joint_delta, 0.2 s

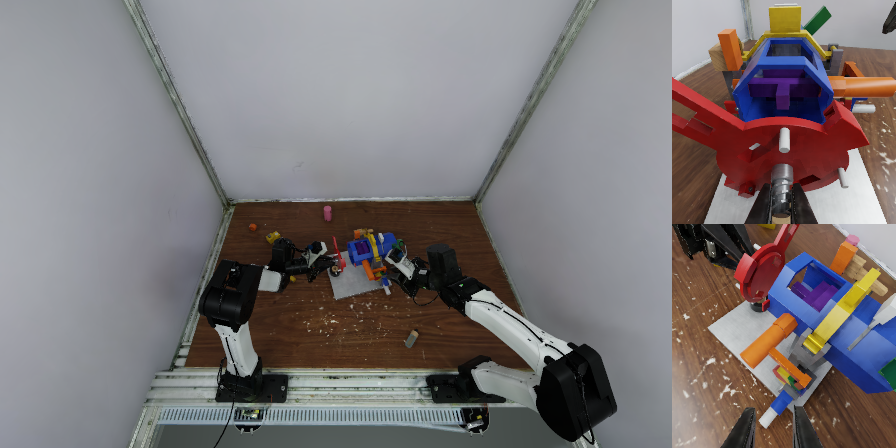R joints 22 67 41 -14 -22 -26, 288 -114 162, 50 62 -60, 82 -56 11, 27. L joints -12 108 44 36 57 26, 372 84 98, 30 -92 -26, -95 -30 -3, 15. Camera -130 49 910, 64 2 -77, 0 -100 -2

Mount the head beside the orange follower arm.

R500500500500500500499 L483510522542496481485
